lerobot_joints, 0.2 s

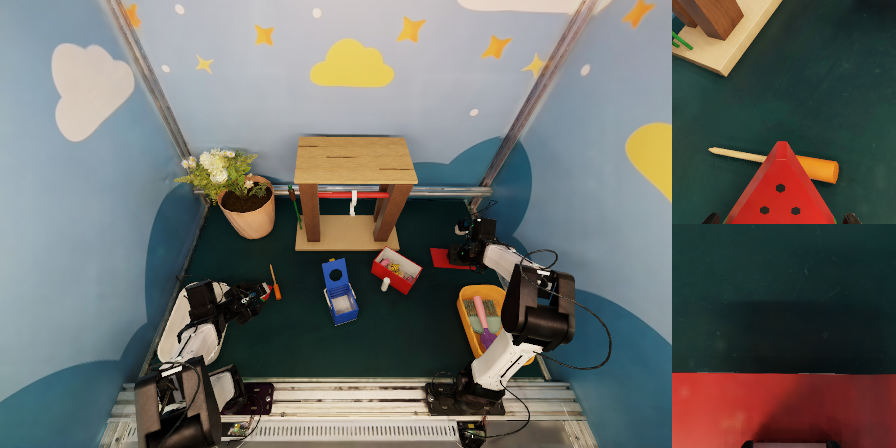R joints -11 103 64 -21 -7 -7, 422 -380 74, 50 0 -87, -5 -100 -3, 34. L joints 22 64 17 0 49 69, 268 272 88, 67 -54 -50, -74 -53 -42, 55. Camera -105 57 884, 64 -2 -77, 0 -100 2
{"right_j1.pos": -11.4, "right_j2.pos": 103.0, "right_j3.pos": 64.1, "right_j4.pos": -20.8, "right_j5.pos": -7.0, "right_j6.pos": -6.9, "right_grip.pos": 37, "left_j1.pos": 22.1, "left_j2.pos": 64.4, "left_j3.pos": 16.8, "left_j4.pos": 0.2, "left_j5.pos": 49.1, "left_j6.pos": 68.7, "left_grip.pos": 60}

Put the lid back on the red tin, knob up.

{"right_j1.pos": -5.8, "right_j2.pos": 97.1, "right_j3.pos": 66.1, "right_j4.pos": -29.9, "right_j5.pos": -3.5, "right_j6.pos": 5.8, "right_grip.pos": 18, "left_j1.pos": 22.1, "left_j2.pos": 64.4, "left_j3.pos": 16.8, "left_j4.pos": 0.2, "left_j5.pos": 49.1, "left_j6.pos": 68.7, "left_grip.pos": 41}
